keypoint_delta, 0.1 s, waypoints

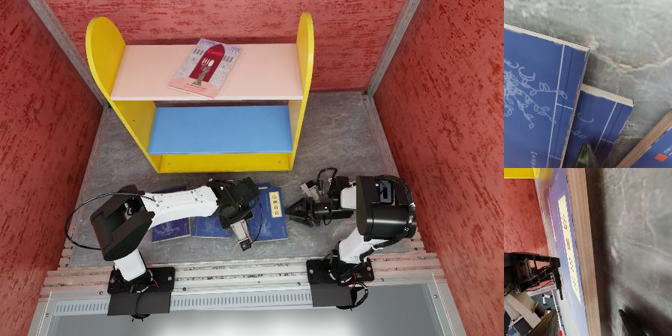R 109 889 314, -91 41 6, 41 91 -7, 46. L -54 890 294, 20 98 6, -92 21 -33, 0. Camera 919, -2 87 49, 100 2 0

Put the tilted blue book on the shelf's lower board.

R500504499499490502494492505 L505504501502499502501498502
